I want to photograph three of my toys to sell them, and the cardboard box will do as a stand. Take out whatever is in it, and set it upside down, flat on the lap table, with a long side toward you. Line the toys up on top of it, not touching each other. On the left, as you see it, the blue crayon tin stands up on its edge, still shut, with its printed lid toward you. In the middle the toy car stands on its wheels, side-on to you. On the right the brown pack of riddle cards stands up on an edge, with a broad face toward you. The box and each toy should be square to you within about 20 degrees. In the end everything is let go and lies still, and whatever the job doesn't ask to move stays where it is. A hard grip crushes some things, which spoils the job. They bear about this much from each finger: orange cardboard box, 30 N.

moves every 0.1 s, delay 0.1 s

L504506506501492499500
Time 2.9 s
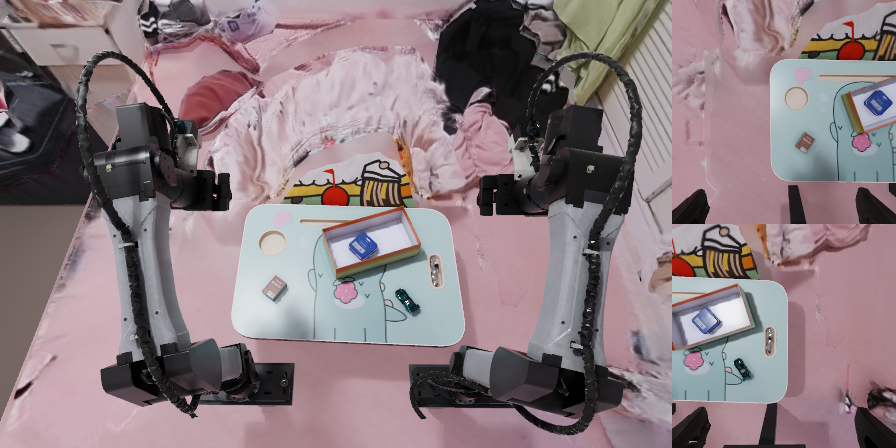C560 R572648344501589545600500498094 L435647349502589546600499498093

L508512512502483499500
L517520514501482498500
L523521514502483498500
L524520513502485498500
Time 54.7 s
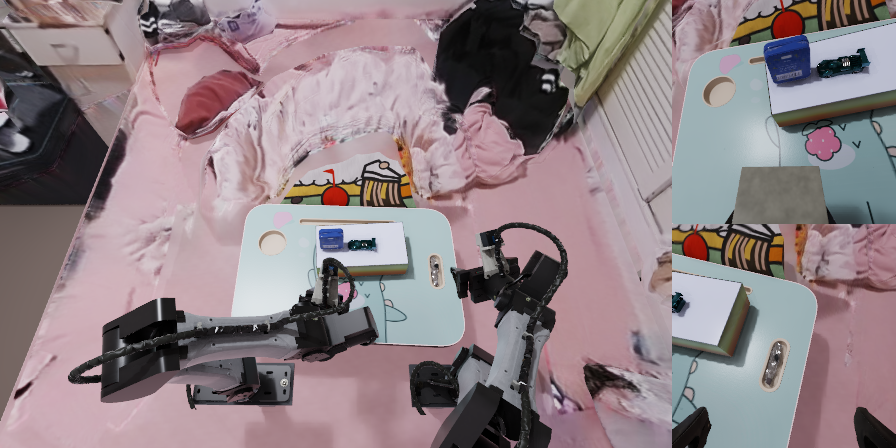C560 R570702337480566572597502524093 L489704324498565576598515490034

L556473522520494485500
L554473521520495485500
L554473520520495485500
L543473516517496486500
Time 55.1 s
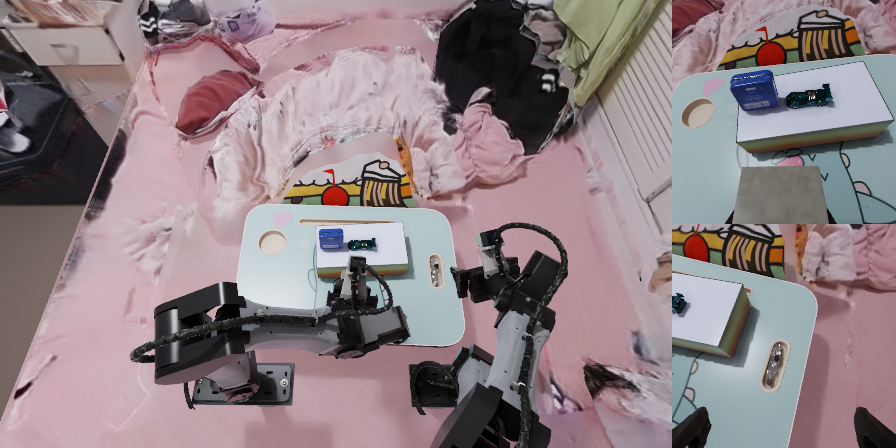C560 R570701337480566573597502524093 L503703329498555583599511495034

L543477515515497487500
L544480516514498488500
L550485517514499490500
L544485515512499491500
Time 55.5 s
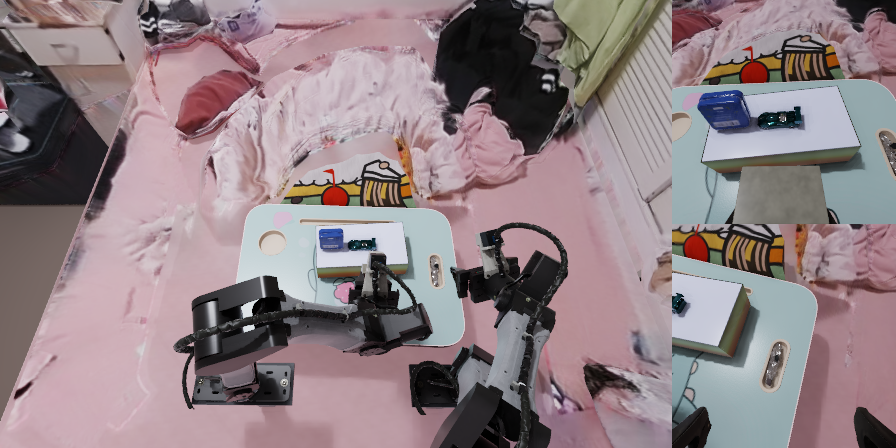C560 R570701337480566573597502524093 L515703333500548588600506497034

L537487522511499491500
L532489530510499491500
L532493537509499492500
L526490531508499492500
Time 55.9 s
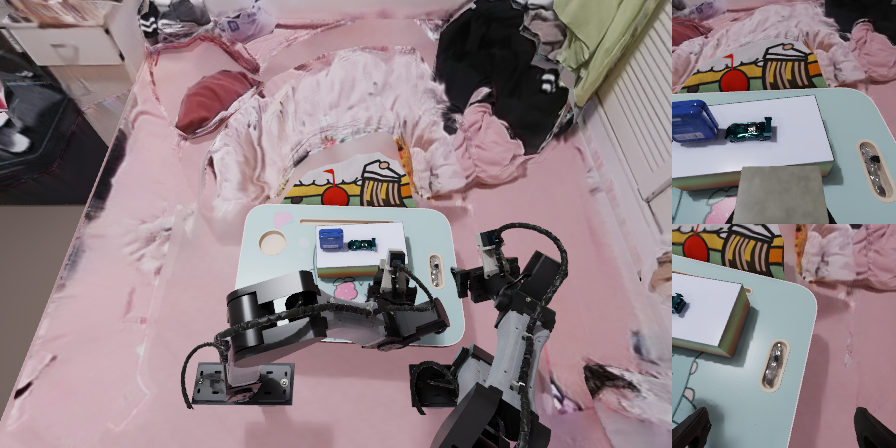C560 R570701337480566573597502524093 L524708340501543590600505496034

L524492531506500492500
L522496533505500493500
L521503539505500494500
L518499531504500494500
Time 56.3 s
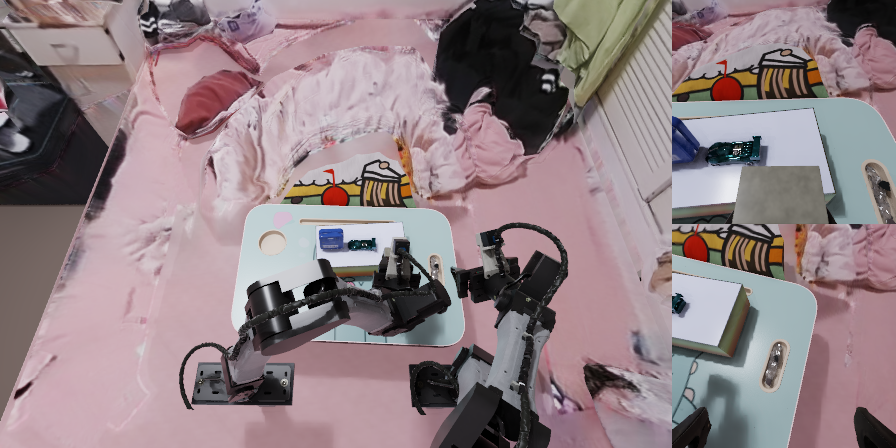C560 R570701337480566573597502524093 L527711348500542591600505498034

L517498528504500494500
L519494526505500493500
L520496528505500492500
L515497527504499493500
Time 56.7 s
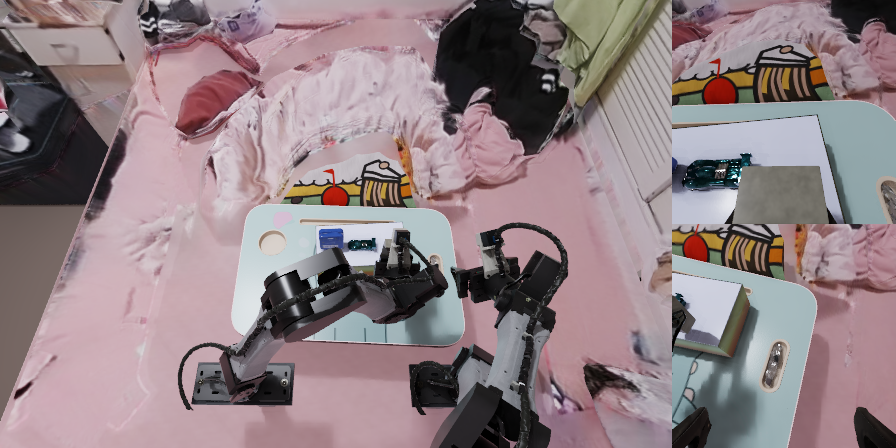C560 R570701337480566573597502524093 L528718357498542591600507499034

L514495523504499494500
L515489517505500493500
L515488514505500493500
L513488513505500493500
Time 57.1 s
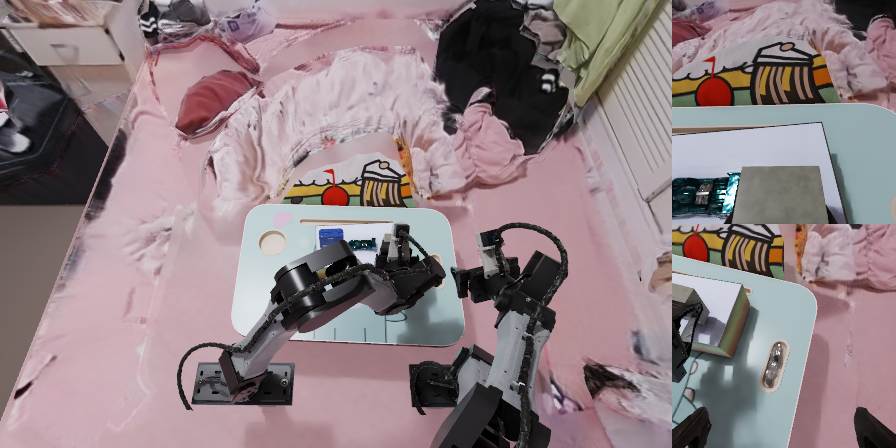C560 R570701337480566573597502524093 L529721362498543590600507499035

L513489514504499493500
L512490515504499493500
L512489514505499493500
L511490514505499494500
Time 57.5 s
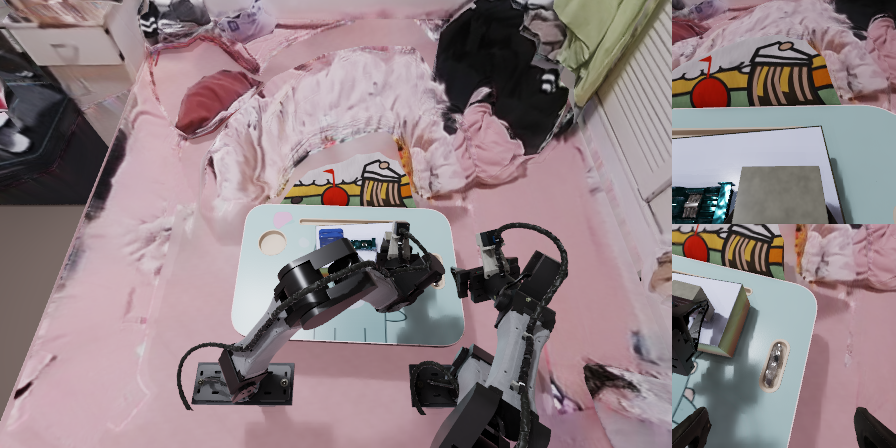C560 R570701337480566573597502524093 L529722364497543590600507500035

L511489512505499494500
L512486510505499494500
L511486508504499494500
L510486507504499494500
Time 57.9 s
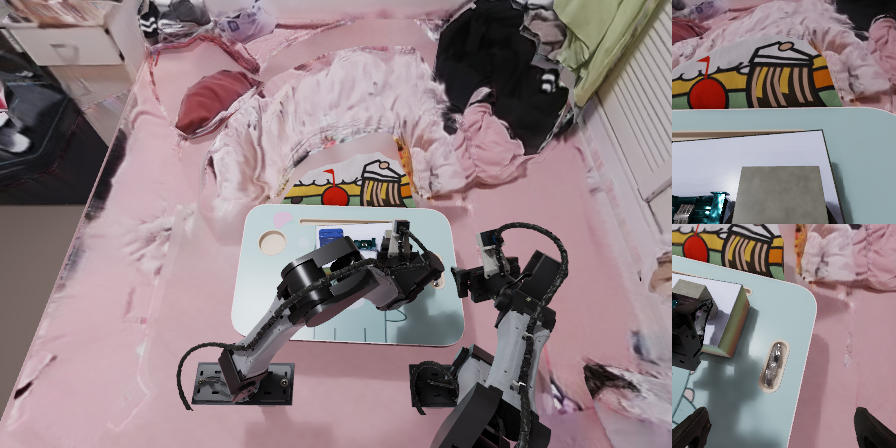C560 R570701337480566573597502524093 L530723365497542591600507500035

L510486507504499494500
L509486506504499494500
L508488505504499495500
L505491504503499496500
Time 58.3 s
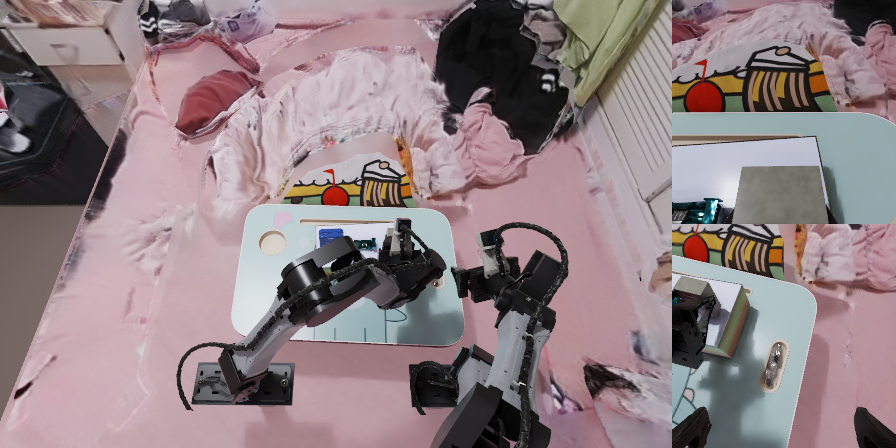C560 R570701337480566573597502524093 L531722366498541591600505500035

L502494503502499498500
L500496501
L499498501
L498498500
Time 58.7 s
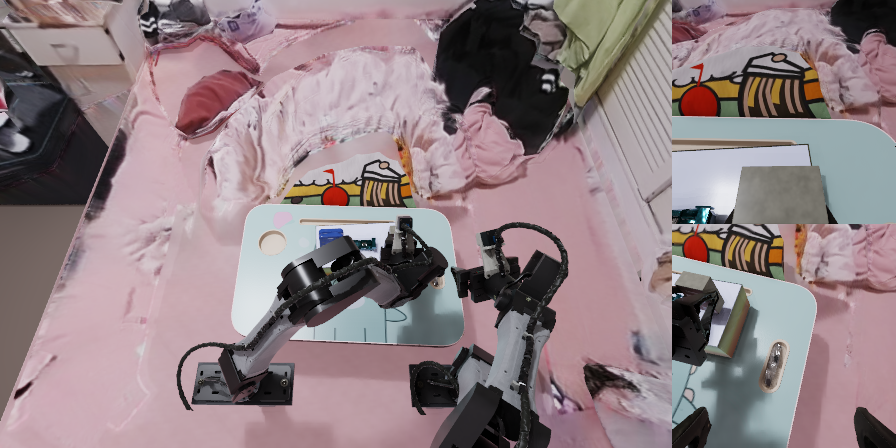C560 R570701337480566573597502524093 L532720367499540592600502500035

L498499500
hold
hold
hold
hold
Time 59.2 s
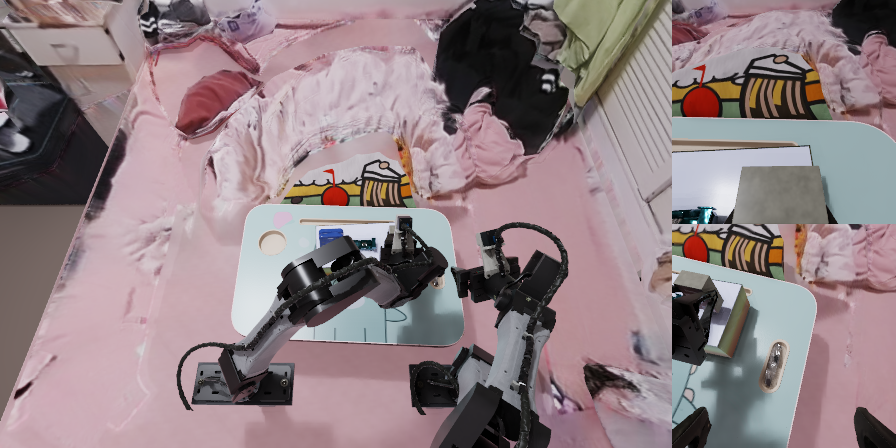C560 R570701337480566573597502524093 L532720367498539592600502501035

L501504500
L501508500500500499500
L501511500
L500514499
L500511499
L500507499
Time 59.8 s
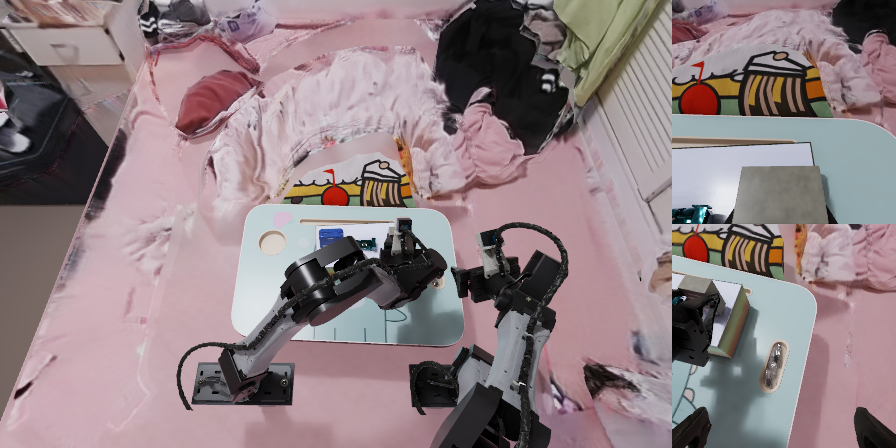C560 R570701337480566573597502524093 L532722367498539592600502501035

L500504499
L500504499
L499504499499501501518
L499504499499501501518
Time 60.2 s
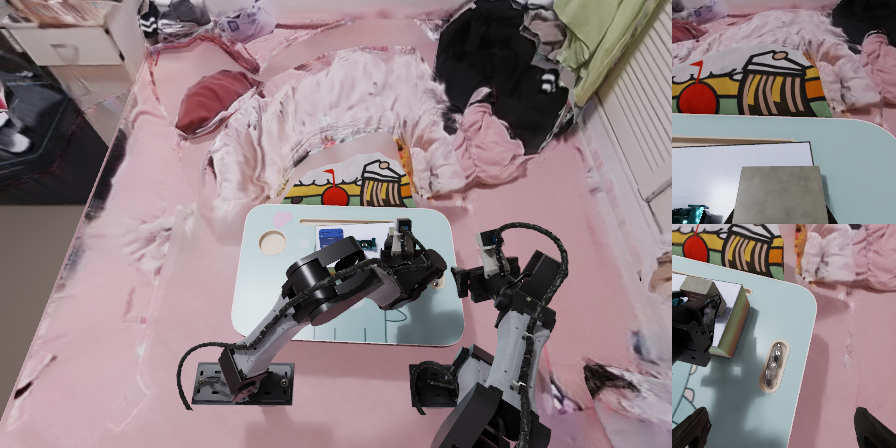C560 R570701337480566573597502524093 L532723367499539592600501501037

L496506498499499502512
L493508497498498503500
L491500488498498504500
L491492479497498505500
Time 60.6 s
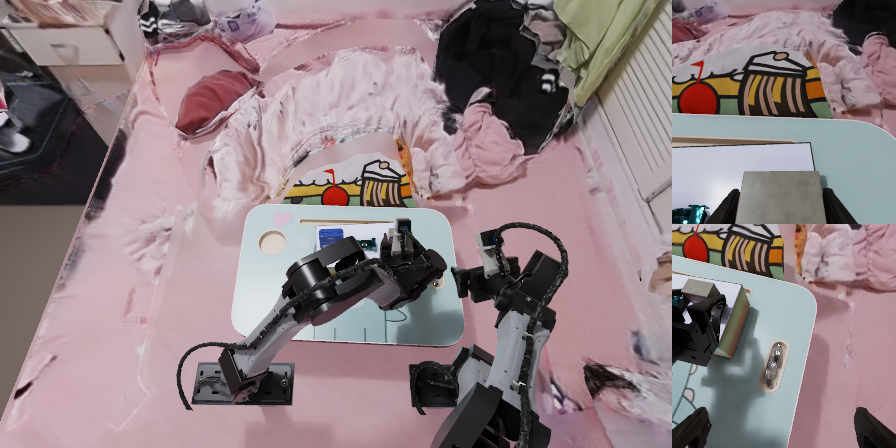C560 R570701337480566573597502524093 L532723367498538592600501502052

L498477468497502502500
L506460460497506499500
L495458463496508498500
L479466470494509499500
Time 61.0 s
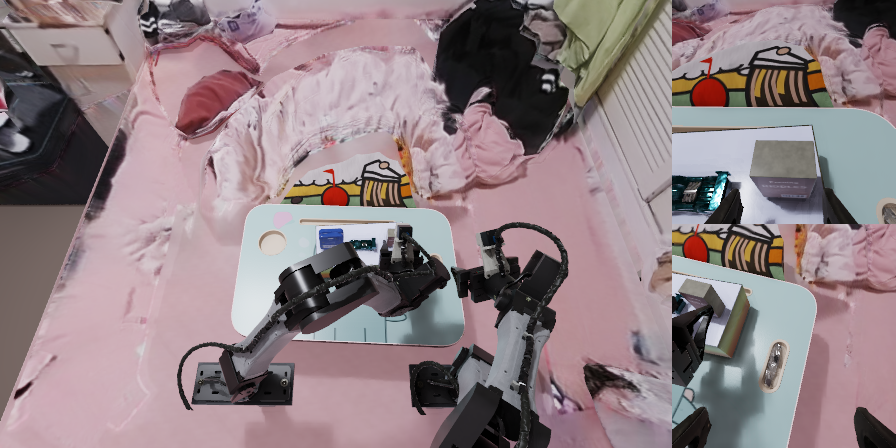C560 R570701337480566573597502524093 L532718359499540592600503500052

L467483476492508502500
L461495480490509505540
L462498482489510505540
L460498481488511505523
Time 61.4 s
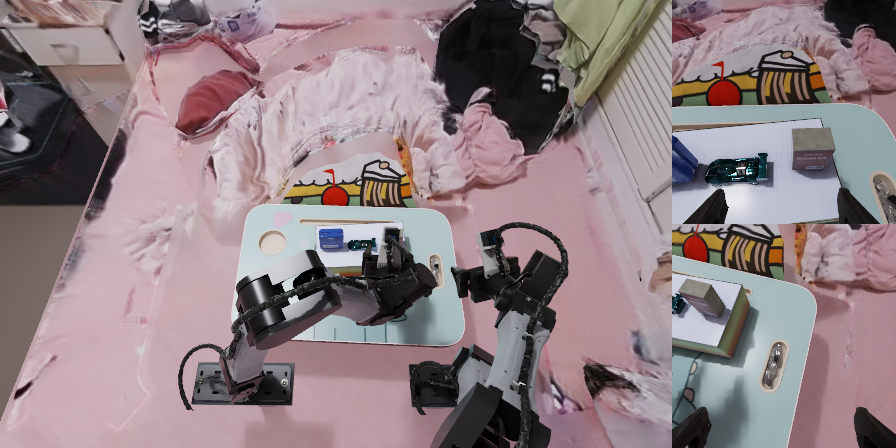C560 R570701337480566573597502524093 L522710352505545589600502494080

L472497485491509504500
L473498484490510504500
L470501482489511505500
L460503479488512507500
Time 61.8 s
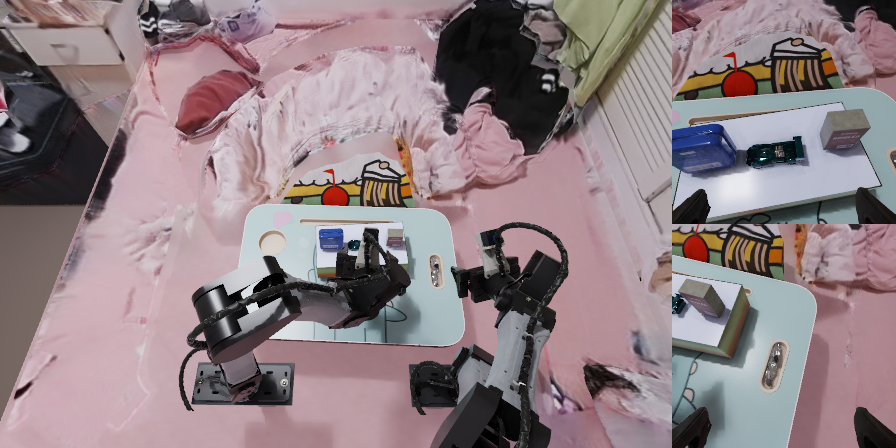C560 R570701337480566573597502524093 L509709348509552585599504487093

L468502482490510506500
L471504480489511506500
L469506477487512506500
L460507474486513506500
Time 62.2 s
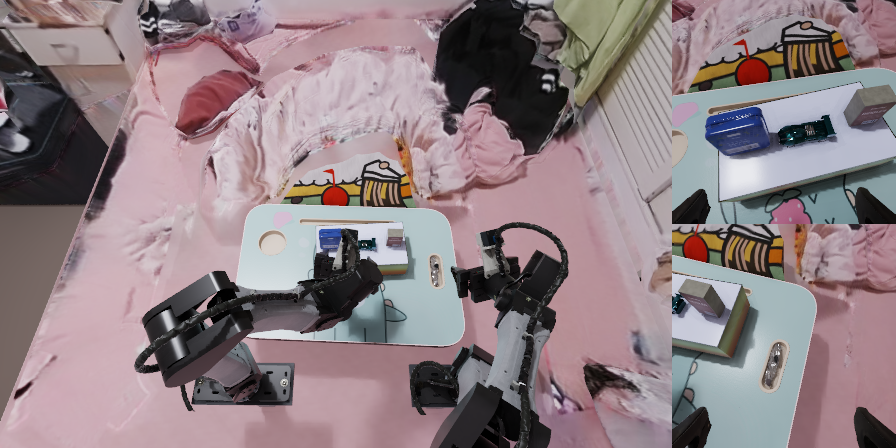C560 R570701337480566573597502524093 L499707345512558581598505482093

L469506477488512505500
L471504480490511504500
L473504482491510503500
L471501483492508501500
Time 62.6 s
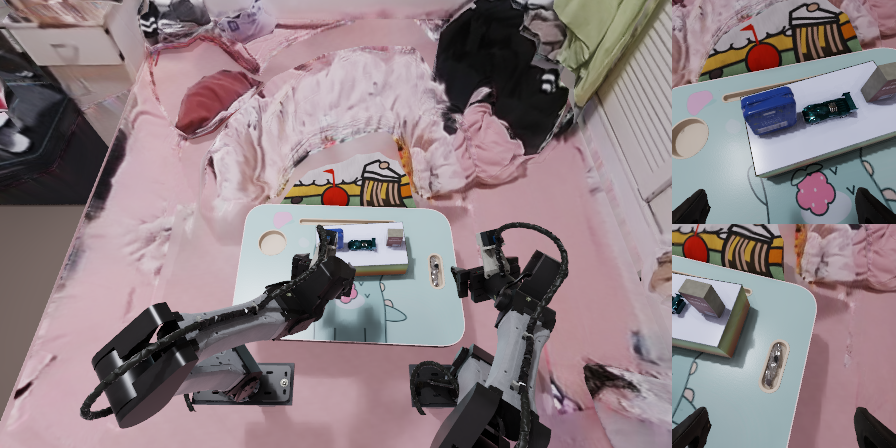C560 R570701337480566573597502524093 L488705342516563576597505476093

L476500484493507501500
L485504485493508501500
L482503487494505500500
L476498490496503499500
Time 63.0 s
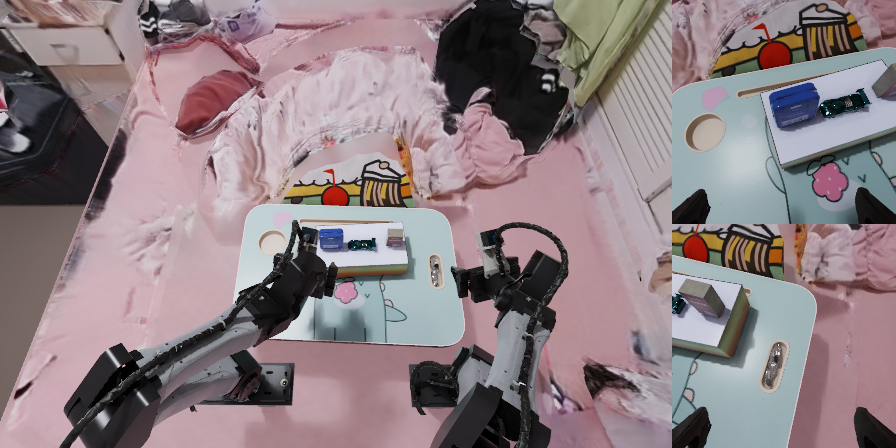C560 R570701337480566573597502524093 L480701340518564575597502475093

L482498492497503499500
L493502491497505500500
L502510489495506501500
L504511490495506501500
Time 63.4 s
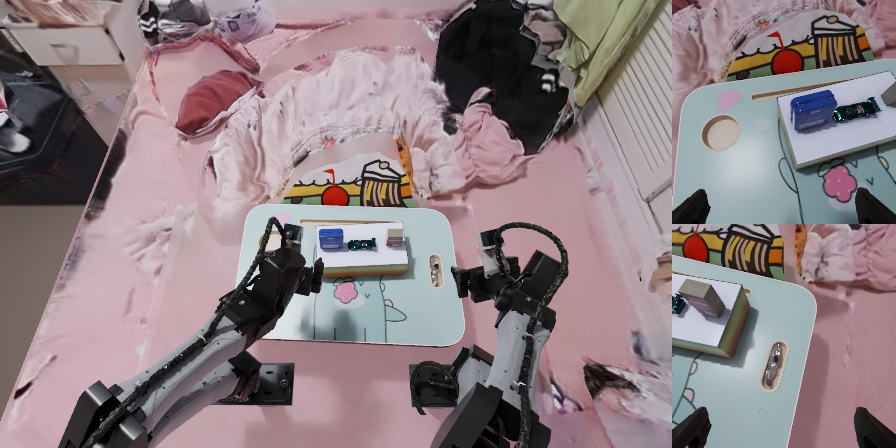C560 R570701337480566573597502524093 L474698341518562576597500477093

L504509491496505501500
L504508491496505501500
L502507493497504501500
L502503496
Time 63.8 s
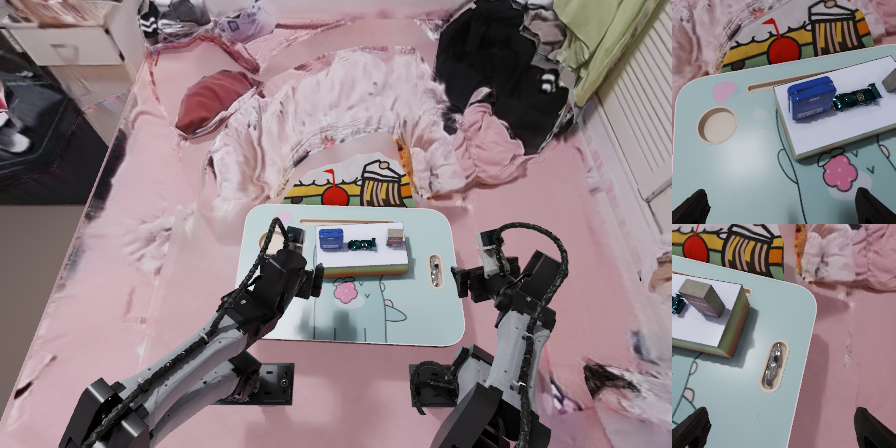C560 R570701337480566573597502524093 L474700339519565573597501475093

L501500498
L501498500
L501498500
hold
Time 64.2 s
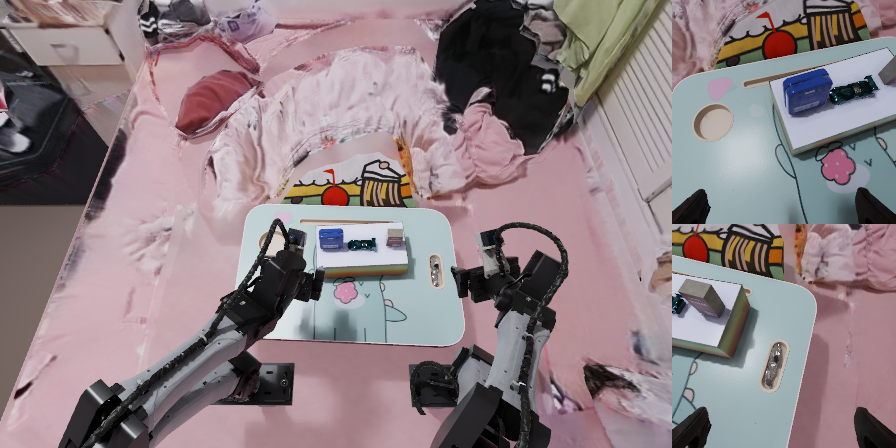C560 R570701337480566573597502524093 L475701338520566572596501473093

hold
hold
hold
hold
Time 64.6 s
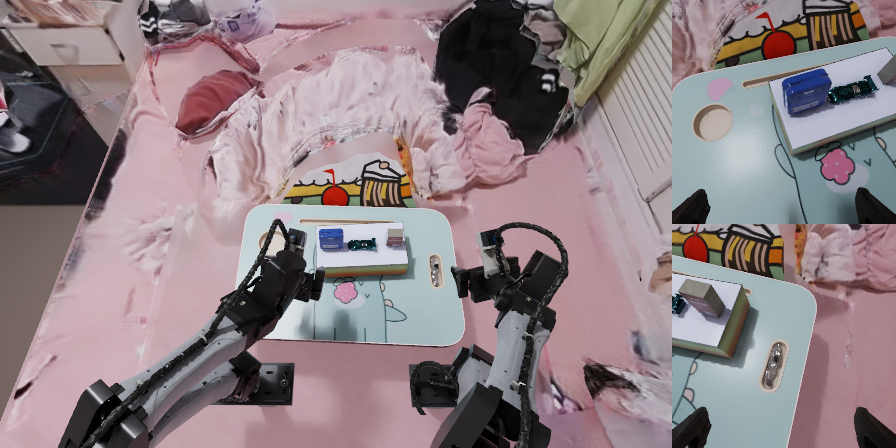C560 R570701337480566573597502524093 L475701338520566572596500472093

hold
hold
hold
L499499501
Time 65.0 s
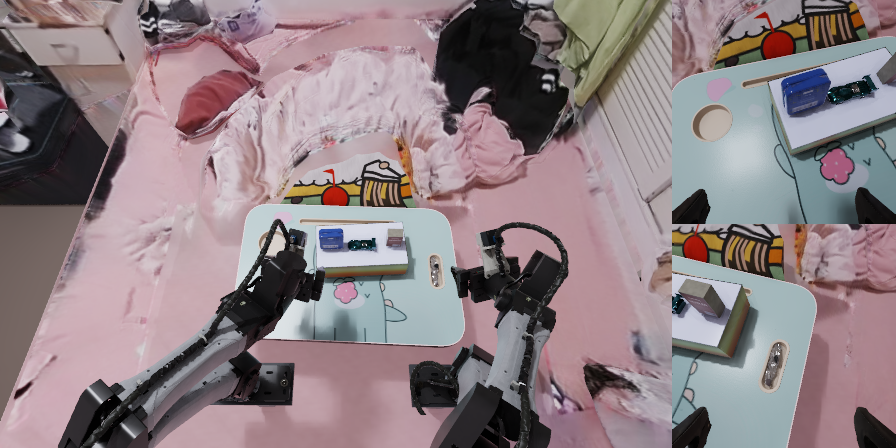C560 R570701337480566573597502524093 L475701338521566572596501472093

hold
hold
hold
hold
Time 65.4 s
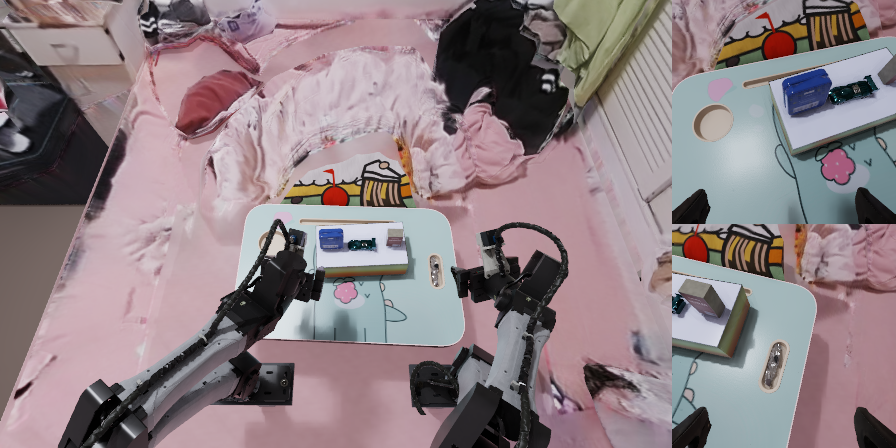C560 R570701337480566573597502524093 L475701338520566572596501472093

done
